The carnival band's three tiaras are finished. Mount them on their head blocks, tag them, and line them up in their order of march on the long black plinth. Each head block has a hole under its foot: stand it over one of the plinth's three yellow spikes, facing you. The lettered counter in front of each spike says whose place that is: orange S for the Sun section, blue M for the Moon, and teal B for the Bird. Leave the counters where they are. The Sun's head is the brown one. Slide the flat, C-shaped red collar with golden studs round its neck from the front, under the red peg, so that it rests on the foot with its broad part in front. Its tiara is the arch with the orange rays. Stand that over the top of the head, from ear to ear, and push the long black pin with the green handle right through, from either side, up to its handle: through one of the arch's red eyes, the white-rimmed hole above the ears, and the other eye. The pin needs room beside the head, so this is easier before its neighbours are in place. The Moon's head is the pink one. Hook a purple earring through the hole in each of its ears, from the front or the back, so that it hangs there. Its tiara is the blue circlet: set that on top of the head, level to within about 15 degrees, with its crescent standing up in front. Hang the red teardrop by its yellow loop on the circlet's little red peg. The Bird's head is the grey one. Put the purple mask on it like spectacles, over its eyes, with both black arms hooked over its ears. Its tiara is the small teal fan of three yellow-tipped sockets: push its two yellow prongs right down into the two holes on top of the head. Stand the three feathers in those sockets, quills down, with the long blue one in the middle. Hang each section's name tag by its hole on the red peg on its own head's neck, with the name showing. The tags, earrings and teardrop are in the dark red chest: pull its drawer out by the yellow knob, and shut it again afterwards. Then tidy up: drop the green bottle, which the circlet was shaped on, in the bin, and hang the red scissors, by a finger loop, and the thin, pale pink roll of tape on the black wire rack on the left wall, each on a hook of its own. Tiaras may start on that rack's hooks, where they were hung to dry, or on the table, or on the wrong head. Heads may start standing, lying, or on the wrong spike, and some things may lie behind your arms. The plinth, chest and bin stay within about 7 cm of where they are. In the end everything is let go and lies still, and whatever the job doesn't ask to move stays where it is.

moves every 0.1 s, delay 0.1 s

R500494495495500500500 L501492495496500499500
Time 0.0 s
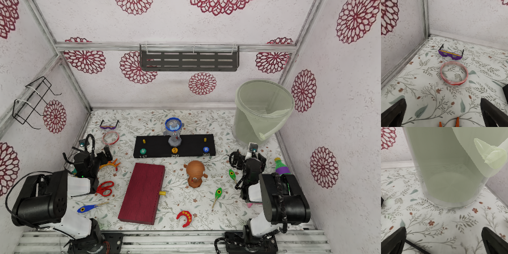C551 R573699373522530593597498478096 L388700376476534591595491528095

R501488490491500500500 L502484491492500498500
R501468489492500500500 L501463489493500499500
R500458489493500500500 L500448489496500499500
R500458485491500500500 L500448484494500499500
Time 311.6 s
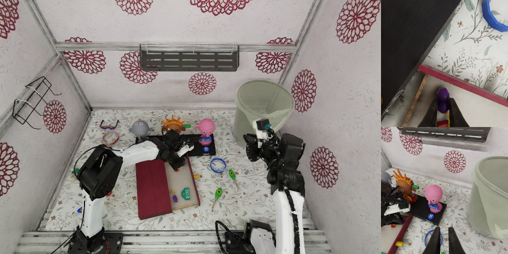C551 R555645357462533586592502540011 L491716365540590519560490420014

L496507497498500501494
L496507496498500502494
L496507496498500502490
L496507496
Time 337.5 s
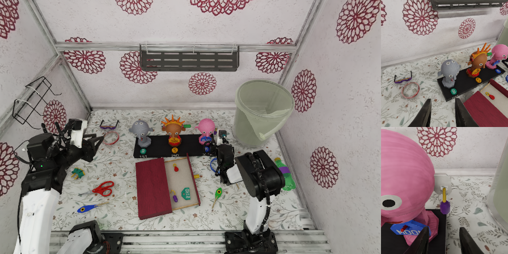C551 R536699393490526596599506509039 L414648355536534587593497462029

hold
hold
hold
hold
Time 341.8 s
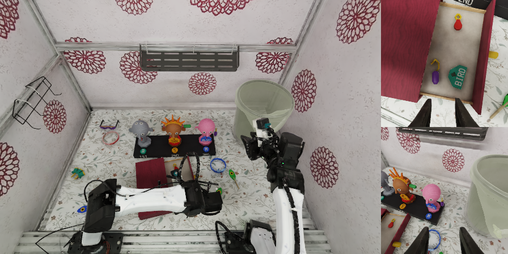C551 R556646358463535586592501539039 L494699316478586546590500543029

R499495496 L483516491495494514500
R499497498 L481514493496495515500
L478513494496497515500
L477512495497497515500
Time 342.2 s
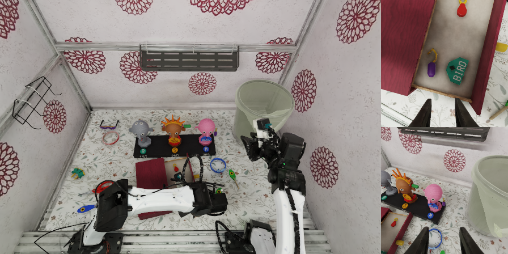C551 R555645357462534586592502540039 L497703314476588541588502548029

L476511495497498515500
L477511497498498515500
L477511497498498515500
L477509498498498515500
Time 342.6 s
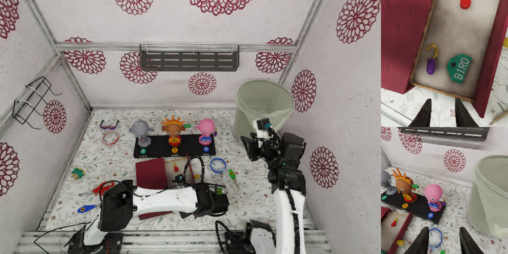C551 R555645357462535586592502540039 L497706313475589538587504549029

L476505499499499514500
L475503499499499514500
L474502499499499514500
L474502499499499514500
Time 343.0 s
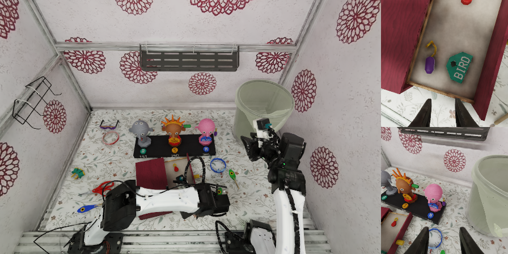C551 R555645357462535586592502540039 L498707313474589537587504550029

L474502499499500514500
L475501499500500513500
L478500499500500512500
L481499499500500510500
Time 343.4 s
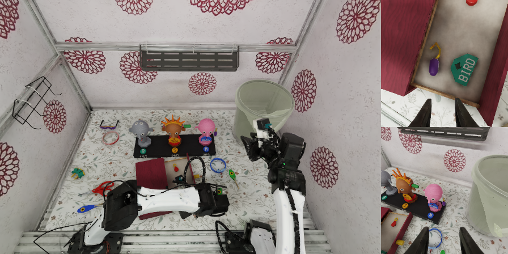C551 R555645357462535586592502540039 L495708313469588536586509550029

L485499500500500508500
L490499501501501505500
L495498501
L498499501
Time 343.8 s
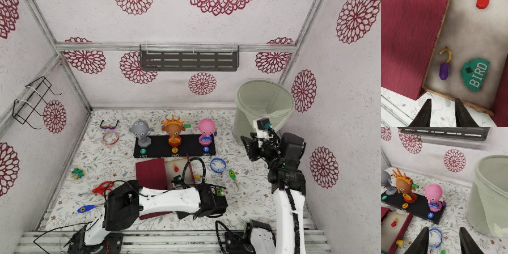C551 R555645357462535586592502540039 L491708313463586536585516550029

L501498501
L502499500
L502499500
L502499500
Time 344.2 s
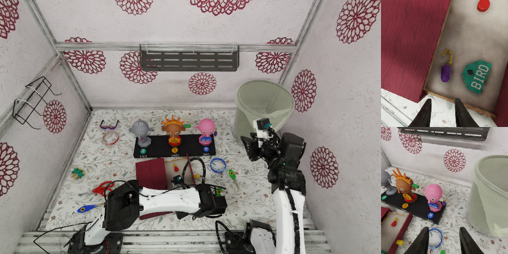C551 R555645357462534586592502540039 L491708313463585537585516550029

L502499500
L502499500
L502499500
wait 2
L501508504500500498500
L500516508500500497500
L500520510500500496500
L499517510501500496500
L501513509501500496500
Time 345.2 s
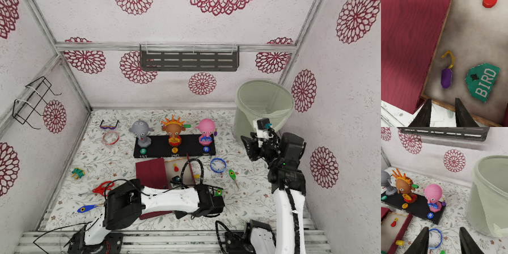C551 R555645357462534586592501540039 L489713315462585536585516551029

L501510507501501497500
L502506506501501497500
L500505506
L499504505
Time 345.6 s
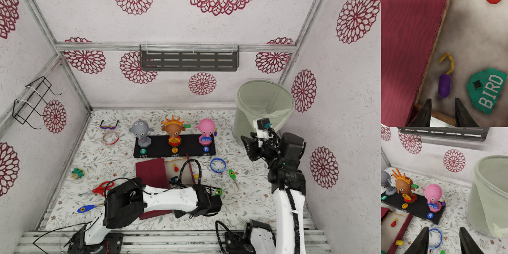C551 R555645357462534586592501540039 L488716316463585537585515551029

L498504505500500499500
L498503505
L499501505
L500501505
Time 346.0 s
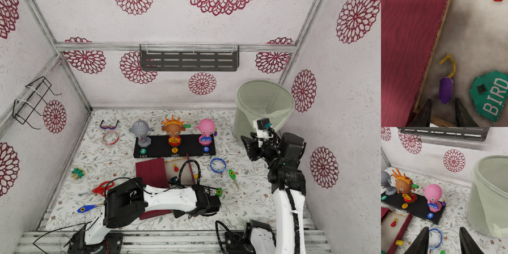C551 R555645357462534586592501540039 L487718316463585537585515550029

L500501504
L500501504
L500501504
L500501504
L500501504
L500501503
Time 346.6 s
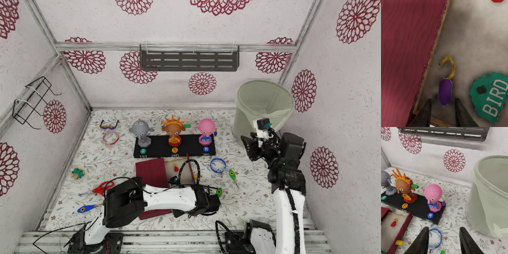C551 R555645357462534586592501540039 L487718317464586537585515550029

hold
hold
hold
hold
L500501500500500500478
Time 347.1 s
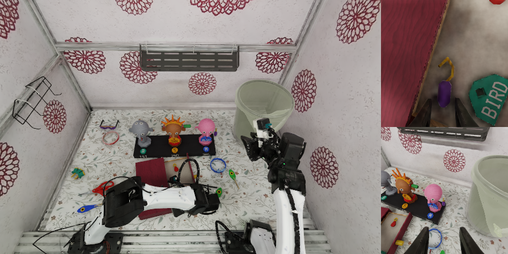C551 R555645357462534586592501540039 L487718318464586537585514550029

L500501500500500500478
L499500499499500501490
L499500497499500501494
L499500497499500501494
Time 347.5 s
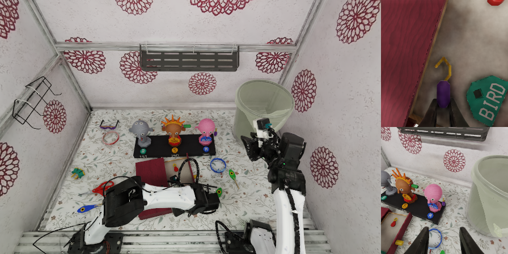C551 R555645357462534586592501540039 L487718318464586537585513551014

L499500498499500501494
L499500498
L499500498
L499500498
L499500498
L499500498
L499500498
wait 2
L502500499
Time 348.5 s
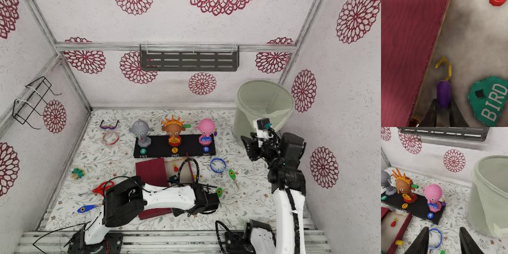C551 R555645357462534586592501540039 L487718318464586537585514551014

hold
hold
L502500500
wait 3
R493506497493499501500 L502487500500500501490
R486512493485498503500 L504473501500500502490
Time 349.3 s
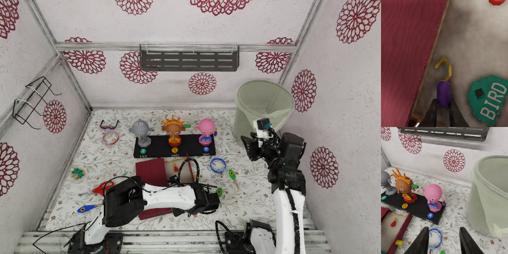C551 R555645357463535586592502539039 L487717318464586536585515551015

R477512490479496504500 L505461502501502501490
R472512487475496504500 L503456502503503500490
R469513485473496504500 L501456506508508498490
R468514482472496504500 L505452511513513493490
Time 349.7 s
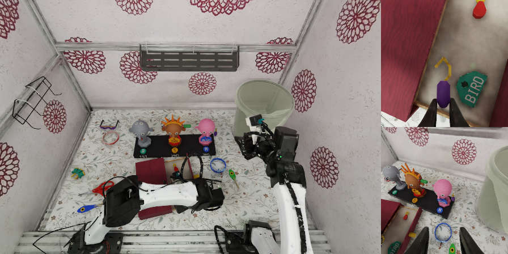C551 R546646357455548575588511545039 L490708319464586537586514550014

R468513480472497504493 L510449516518516489490
R468512480473497504493 L513450520521518486490
R468512480473497503494 L516457523522518486490
R469512481473496503500 L518463525523518485490
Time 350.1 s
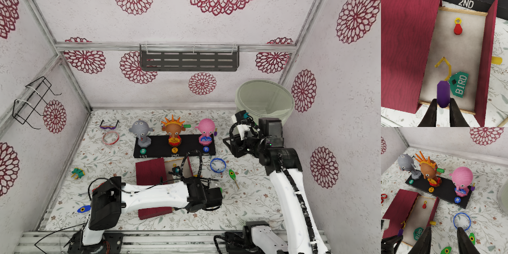C551 R534647353448562559584524548032 L492697321480583552593500536014

R469513484474496503500 L522465527523518485490
R469514486475496502500 L523464528524518483490
R474516489479497502500 L526462528525518482490
R479514492483497501500 L527460528525517481490
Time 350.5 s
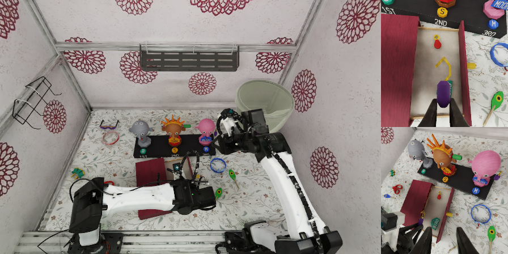C551 R523650352443571541580536547031 L494693326498575566598488517014

R490510492489499500500 L528458528525517480490
R495504493493499500500 L528455529525516479490
R498501492495500501500 L527453529525516479490
R499501492496500501500 L527450529526516477490
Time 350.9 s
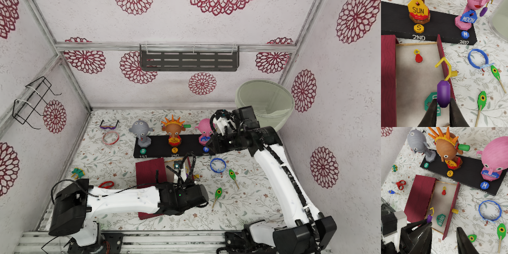C551 R521652352443574537580539545031 L499690332519563575597477495014

R499501492496500500500 L527448527526516477490
R499501493496499500500 L526445525526517476490
R499501493497499500500 L528442522525518475490
R499500495 L528440520524519474490
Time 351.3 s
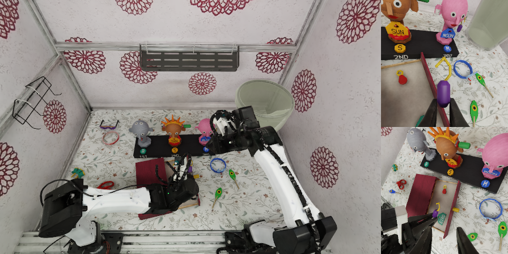C551 R521652351444575535580540544031 L502687339536548580592470475014

R498501497 L526437518525520473490
R498500498 L525435516525520473490
L522437513525520474490
L521440510524519475490
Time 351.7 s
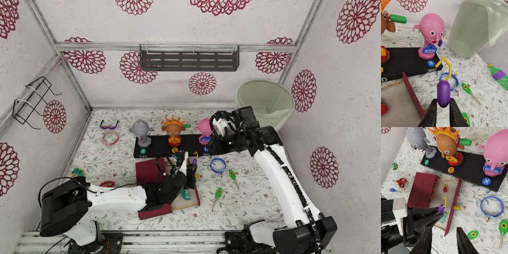C551 R521653350444575534580540544031 L507681345555529578582464455014

L517448506521516478490
L513452503519514480490
L510453502518513481490
L507454503518512482490
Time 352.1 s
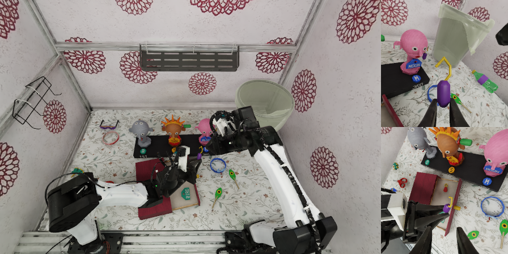C551 R521652350443575534580541544031 L511677348568515572571462441014

L504458502516510483490
L502462501514508485490
L501465501513507485490
L499466501512505486490
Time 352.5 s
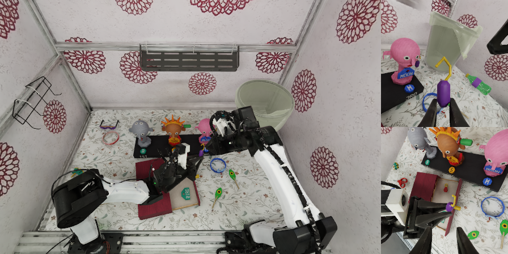C551 R521652350443575534580541544031 L513675350573508568565462434014

L498467500510504487490
L497466497510503488490
L497466497509502488490
L497467497509501489490
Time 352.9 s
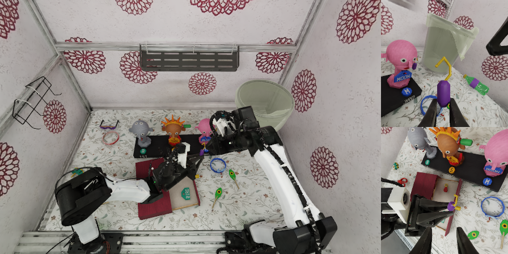C551 R521652350443575534580541544031 L513675351575506566563463432014

L496468498508501489490
L497469498508501489490
L497471499507500490490
L497473499506500491490
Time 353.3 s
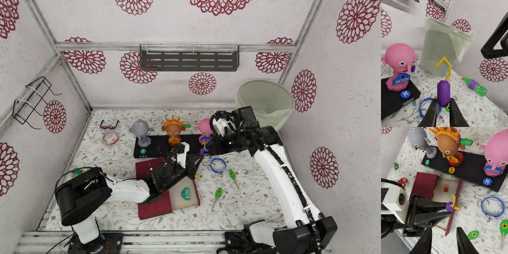C551 R521652350443575534580541544031 L513673351575501566561463430014

L498478499505500493490
L498483499503500494490
L498488499502500496490
L499492499
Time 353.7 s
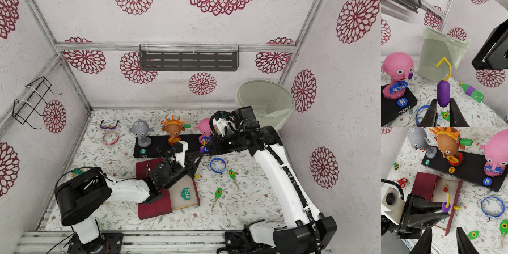C551 R521652350443575534580541544031 L513668351575494566559462429014

L499496499
hold
L500502500
L500503500
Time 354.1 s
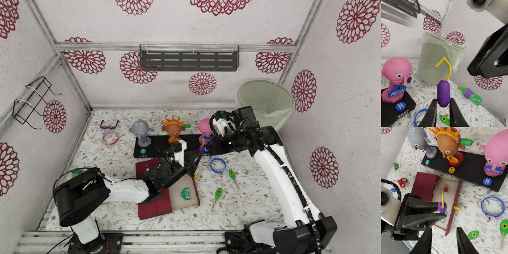C551 R521652350443575534580541544031 L513667351575493565558462429014

L500503500
L501503500
L501503500
L501503500
L501503500
L500502500
L500502500
R494505506500501502500 L500502500
R489509510501501503500 L500502500
R486512512501502504500
R488517509
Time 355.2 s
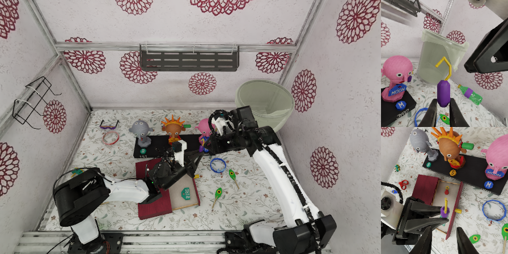C551 R518653352441573535579542545031 L513667351575493565559461429014

R491515508
R493513506
R496511506
R498513504499501498500
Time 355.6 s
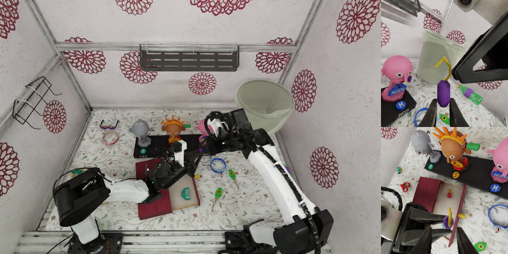C551 R514656353439571535578544545031 L513667351575493565559461429015

R499514504498501498500
R499516503498501497500
R500516502498501497500
R501513501499501497500
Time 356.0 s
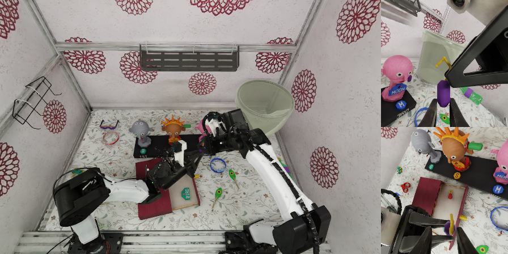C551 R513658354439572534577544545031 L513667351575494566559461429015

R503511501499502498500
R504510501499502498500
R504509501499502498500
R504508501499502498500
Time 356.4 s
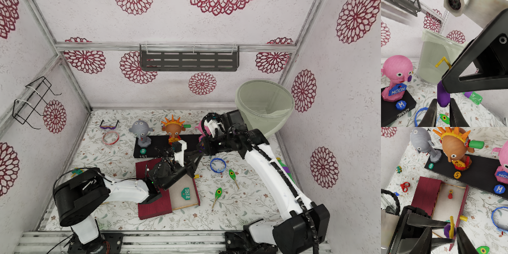C551 R512659354439572533577545545031 L513667351575494566559461429015

R504508500499502497500
R504507500
R503504500
R501502500
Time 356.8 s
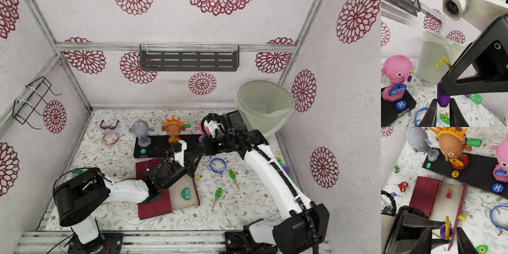C551 R513660355441573534579543544031 L513667351575494566559461429015

hold
hold
hold
hold
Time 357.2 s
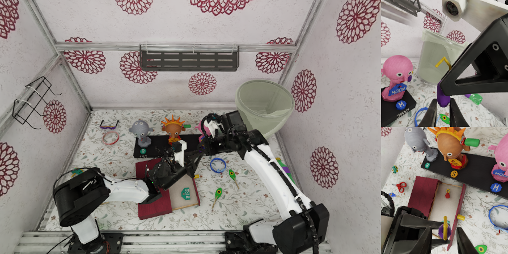C551 R513660355441573534579543544031 L513667351575494566559461429015

R500501499500500500477
R500501499500500500477
R500501499500500500489
R500500499500500500494
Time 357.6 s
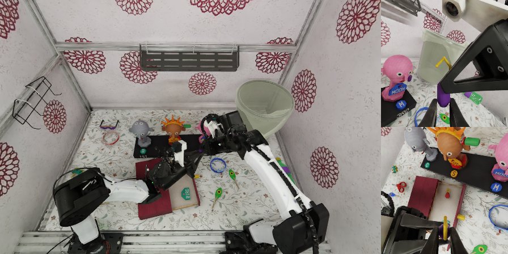C551 R513661355442574534579543544015 L512667351575494566559461429015

R500500499500500500494
R500500499500499500494
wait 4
L501499501500500500516
L501499501500500500516
